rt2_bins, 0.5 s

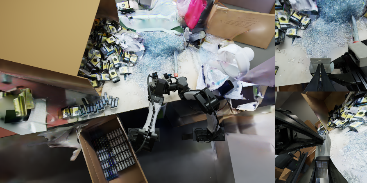R 314 150 114, -12 99 -3, 81 8 -58, 22. L 332 168 158, 62 5 -78, 9 -100 1, 1. Camera -53 281 1437, 26 0 -97, -1 -100 0

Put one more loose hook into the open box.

0 128 128 128 128 128 128 199 128 128 128 128 127 128 219
